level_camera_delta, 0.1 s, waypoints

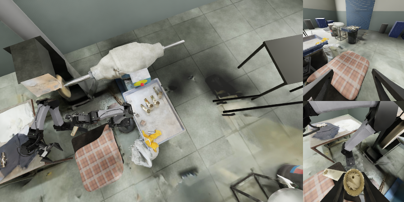R -599 1144 208, -84 52 12, 15 0 99, 38. L -688 1147 -58, 83 24 -51, -52 -4 -86, 92. Camera 1336, 1 95 30, 100 -1 0

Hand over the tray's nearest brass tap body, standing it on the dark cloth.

R488444470498510516462 L510506514506491497500
